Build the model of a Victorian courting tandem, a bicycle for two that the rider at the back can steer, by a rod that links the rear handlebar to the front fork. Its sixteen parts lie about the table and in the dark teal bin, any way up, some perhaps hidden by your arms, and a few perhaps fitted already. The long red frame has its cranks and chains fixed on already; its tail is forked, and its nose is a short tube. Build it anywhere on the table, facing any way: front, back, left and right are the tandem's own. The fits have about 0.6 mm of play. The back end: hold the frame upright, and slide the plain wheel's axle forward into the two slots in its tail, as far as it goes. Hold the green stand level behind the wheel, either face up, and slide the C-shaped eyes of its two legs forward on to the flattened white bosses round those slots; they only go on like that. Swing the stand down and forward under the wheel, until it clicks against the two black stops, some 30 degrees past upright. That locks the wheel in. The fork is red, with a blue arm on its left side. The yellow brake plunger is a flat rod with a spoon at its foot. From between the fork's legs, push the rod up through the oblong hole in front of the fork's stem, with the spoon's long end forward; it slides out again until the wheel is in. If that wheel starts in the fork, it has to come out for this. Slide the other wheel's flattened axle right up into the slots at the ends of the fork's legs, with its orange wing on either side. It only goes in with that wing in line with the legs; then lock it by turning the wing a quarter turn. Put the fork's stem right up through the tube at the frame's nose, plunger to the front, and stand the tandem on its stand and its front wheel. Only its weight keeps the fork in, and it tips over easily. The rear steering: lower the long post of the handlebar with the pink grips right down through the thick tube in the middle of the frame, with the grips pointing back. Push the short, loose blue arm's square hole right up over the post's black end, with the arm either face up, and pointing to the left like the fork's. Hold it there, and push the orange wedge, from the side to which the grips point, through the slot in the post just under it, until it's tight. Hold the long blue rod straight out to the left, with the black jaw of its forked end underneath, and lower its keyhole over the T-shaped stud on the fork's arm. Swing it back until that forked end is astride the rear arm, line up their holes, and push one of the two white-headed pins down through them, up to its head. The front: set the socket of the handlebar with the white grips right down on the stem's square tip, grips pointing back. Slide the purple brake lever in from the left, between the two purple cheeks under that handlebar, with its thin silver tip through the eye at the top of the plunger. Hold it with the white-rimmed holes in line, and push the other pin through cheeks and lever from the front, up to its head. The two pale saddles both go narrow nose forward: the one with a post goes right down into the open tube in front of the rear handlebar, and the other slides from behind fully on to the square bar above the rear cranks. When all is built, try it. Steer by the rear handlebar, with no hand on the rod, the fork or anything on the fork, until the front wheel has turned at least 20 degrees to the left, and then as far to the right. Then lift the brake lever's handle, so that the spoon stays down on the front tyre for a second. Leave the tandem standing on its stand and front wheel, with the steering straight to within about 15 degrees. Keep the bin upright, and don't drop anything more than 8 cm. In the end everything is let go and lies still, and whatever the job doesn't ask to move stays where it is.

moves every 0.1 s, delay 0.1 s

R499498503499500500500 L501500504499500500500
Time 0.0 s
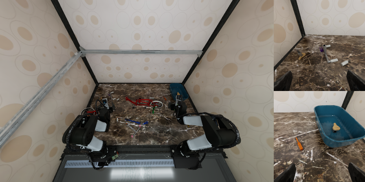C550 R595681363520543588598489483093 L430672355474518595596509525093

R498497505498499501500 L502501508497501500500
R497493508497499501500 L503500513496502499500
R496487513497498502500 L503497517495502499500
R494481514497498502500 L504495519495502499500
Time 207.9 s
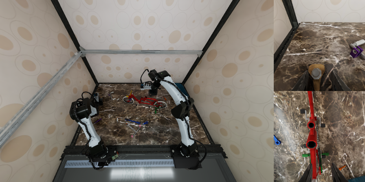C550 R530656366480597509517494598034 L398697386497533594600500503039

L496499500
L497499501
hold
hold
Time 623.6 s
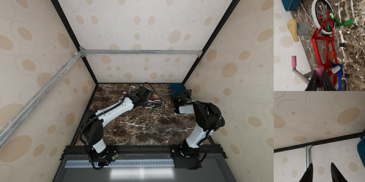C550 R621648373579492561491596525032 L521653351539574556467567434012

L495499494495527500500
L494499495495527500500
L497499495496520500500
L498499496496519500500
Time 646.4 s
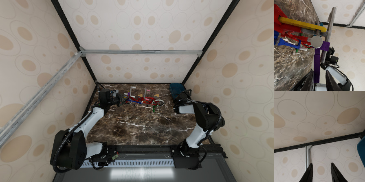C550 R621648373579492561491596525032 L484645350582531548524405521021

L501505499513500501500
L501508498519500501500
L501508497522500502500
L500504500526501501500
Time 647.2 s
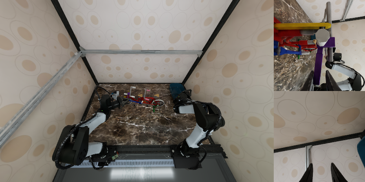C550 R621648373579492561491596525032 L484652349584515552523403490021

L490496497517501501500
L490491493512500501500
L489496492508500501500
L486498489505500501500
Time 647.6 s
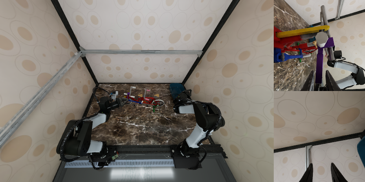C550 R621648373579492561491596525032 L481651349585509551523405479021

L483499487504499501500
L481500485503499501500
L482502484
R500500500500500500540 L478499482500500501540
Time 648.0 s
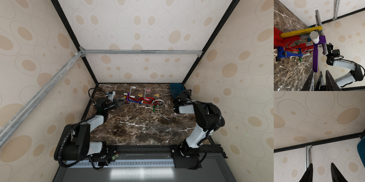C550 R621648373579492561491596525032 L476649346585506553523406475021

R500500500500500500540 L475495480498500501540
R500499500500500500540 L474492479498500501540
R500500500500500500521 L478495479497501501533
R500500500500500500511 L483500482495502501524
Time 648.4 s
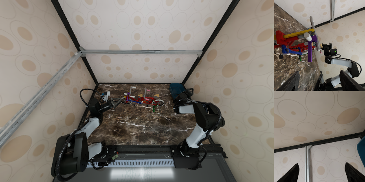C550 R621648373579492561491596525091 L467643341584505554524407472084

L490504488495502500508
L492502491496502500500
L492501492497501500500
L491498493
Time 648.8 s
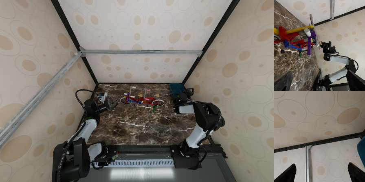C550 R621648373579492561491596525092 L464643338585507552523406475092

L492497493
L493498494
L493499494
L493499495
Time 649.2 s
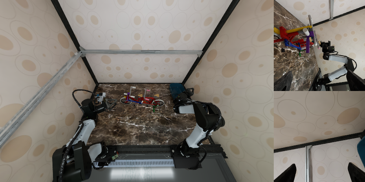C550 R621648373579492561491596525092 L462641337585506552523406474092

L494500495
L496501496
L498503497
L499503498
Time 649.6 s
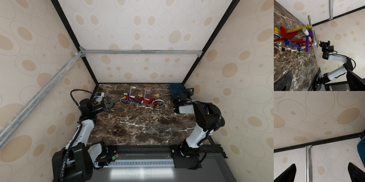C550 R621648373579492561491596525092 L460640335585507552523406474092

L499503499
L498502500
L498502500
L499502500
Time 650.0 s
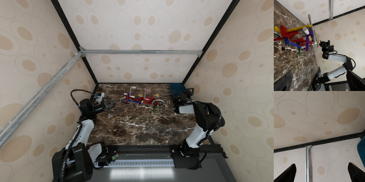C550 R621648373579492561491596525092 L460640335585507552523406475092

L499501500
hold
hold
hold
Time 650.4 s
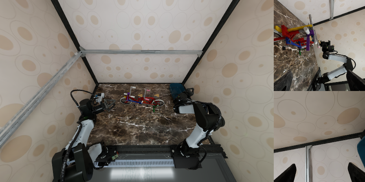C550 R621648373579492561491596525092 L460640335585507552523406476092

hold
hold
hold
hold
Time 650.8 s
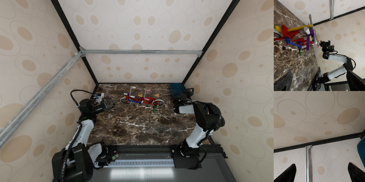C550 R621648373579492561491596525092 L460640335585507552523406476092

hold
hold
hold
hold
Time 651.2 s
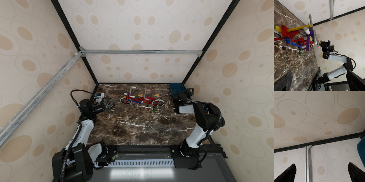C550 R621648373579492561491596525092 L460640335585507552523406476092

hold
hold
hold
hold
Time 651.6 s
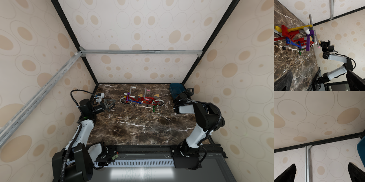C550 R621648373579492561491596525092 L460640335585507552523406476092

done
